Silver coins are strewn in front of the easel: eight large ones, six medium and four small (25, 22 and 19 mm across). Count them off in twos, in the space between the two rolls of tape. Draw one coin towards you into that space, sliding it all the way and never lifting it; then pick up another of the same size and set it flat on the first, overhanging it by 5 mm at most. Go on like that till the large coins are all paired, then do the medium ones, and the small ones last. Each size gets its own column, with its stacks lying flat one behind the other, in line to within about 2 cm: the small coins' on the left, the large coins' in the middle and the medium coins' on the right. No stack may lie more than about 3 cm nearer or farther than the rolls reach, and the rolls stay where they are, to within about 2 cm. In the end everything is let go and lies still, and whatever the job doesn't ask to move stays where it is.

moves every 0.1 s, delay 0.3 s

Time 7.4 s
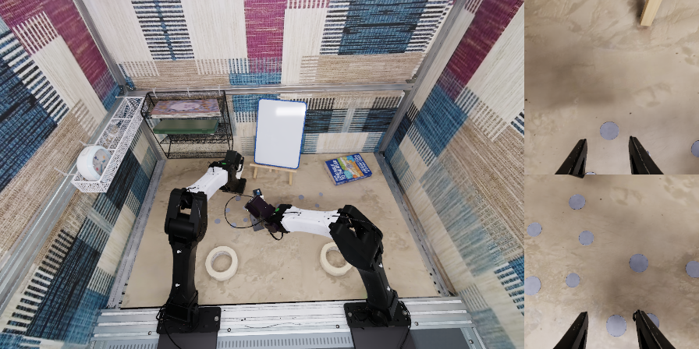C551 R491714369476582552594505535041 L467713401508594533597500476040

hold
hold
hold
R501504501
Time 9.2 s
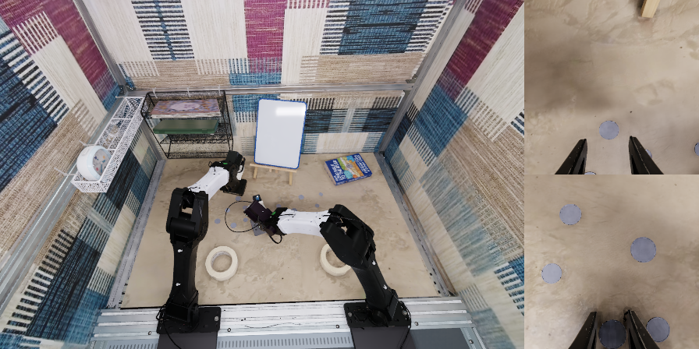C551 R492723368482585549594500535024 L467714401507595531597501476040

R500502501
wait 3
R501502500
R502501500
R502501500
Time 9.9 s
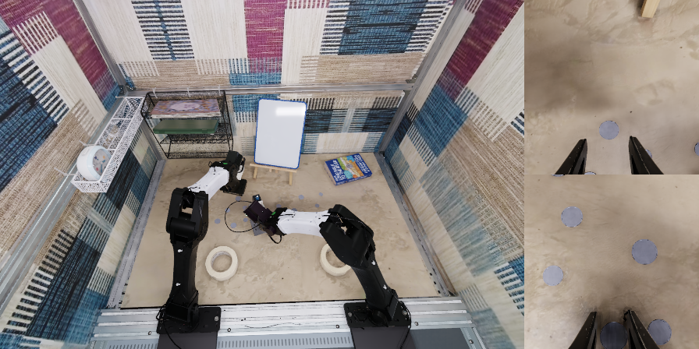C551 R492723368481585549594501535024 L467714401507595531597501476040

R502501499
R502498496 L500505500
R502494494500499501500 L501510499498500500500
R506495486 L501516498496500501500
R509495478 L500521495495500501500
R513496467 L499519494495500501500
R514496459 L499516493495500501500
R515496453 L498513494496500501500
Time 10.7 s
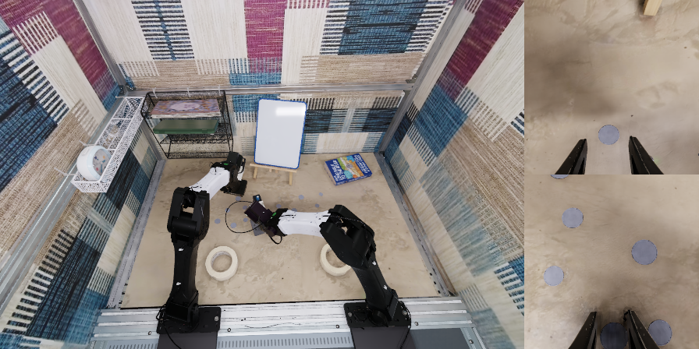C551 R493723367480584551594501535024 L467718401507595529597501475040

R515496451 L498512494496500501500
R516497450 L499509495497500500500
R516497451 L499507495
R517497452499501499500 L499505496
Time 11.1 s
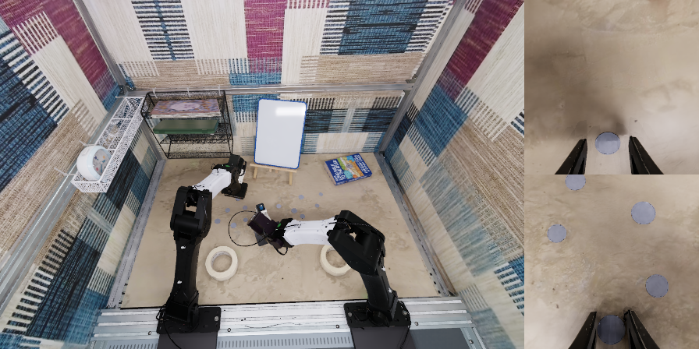C551 R497723354480584550593501536024 L467722400506596526597501475040

R518497453 L499504496
R519497454 L499504495
R520498454498501499500 L499504495
R521498455 L499504495
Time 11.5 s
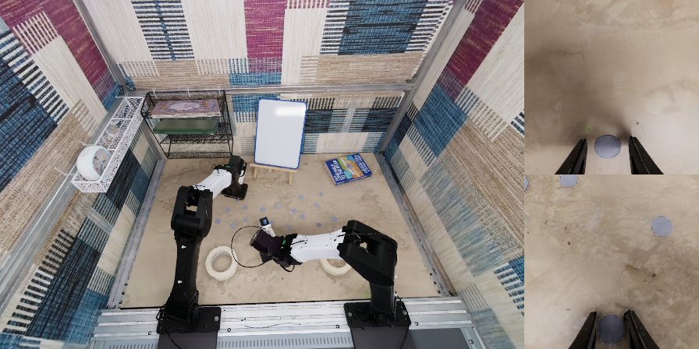C551 R500723340479584551593501537024 L467723400506596526597501475040

R521498456 L499504495
R521499460 L498504495
R521501465498502498500 L498503496
R519502473498502498500 L499501498
